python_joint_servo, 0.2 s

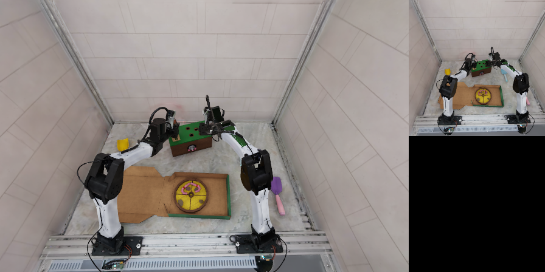R joints 21 122 109 -32 -11 14, 531 -64 174, 58 43 -69, -31 90 30, 33. L joints -21 114 80 17 -1 2, 556 84 195, 89 -34 -30, 37 93 5, 29. Camera -122 -58 893, 64 -2 -77, -2 -100 1
right.servo_j([0.368, 2.137, 1.910, -0.557, -0.197, 0.242])
right.gripper.move(0.033)
left.servo_j([-0.372, 1.990, 1.394, 0.288, -0.022, 0.042])
left.gripper.move(0.029)

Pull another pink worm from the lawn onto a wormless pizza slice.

right.servo_j([0.322, 2.179, 1.839, -0.159, -0.210, -0.041])
right.gripper.move(0.034)
left.gripper.move(0.030)
